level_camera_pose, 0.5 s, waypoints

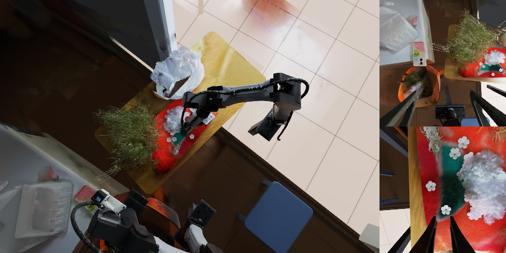R 32 1034 191, -24 93 -28, -72 3 69, 26. L -218 788 -126, -36 89 29, 64 1 77, 93. Camera 1089, 0 99 16, 100 0 0
R508759298476593472428503569026 L445697218464589529564501577093

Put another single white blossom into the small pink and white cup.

R507760298476593473428501569026
